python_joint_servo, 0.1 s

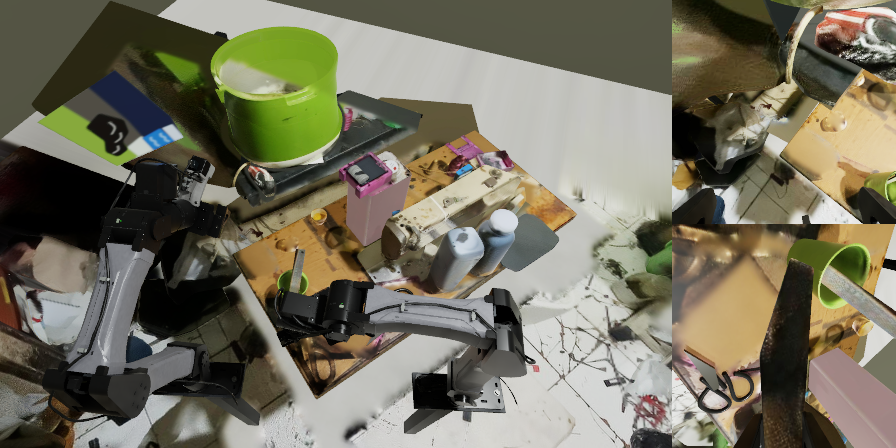R joints 83 92 86 -74 29 -39, 119 -5 205, 50 8 -86, 75 47 47, 24. L joints -4 64 79 -61 6 12, 294 278 309, 68 -14 -72, -28 -96 -8, 92. Camera -190 -31 993, 55 3 -83, 5 -100 0
right.servo_j([1.441, 1.598, 1.509, -1.298, 0.515, -0.684])
right.gripper.move(0.024)
left.servo_j([-0.070, 1.113, 1.387, -1.069, 0.102, 0.214])
left.gripper.move(0.092)

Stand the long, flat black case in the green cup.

right.servo_j([1.436, 1.698, 1.758, -1.488, 0.646, -1.022])
right.gripper.move(0.000)
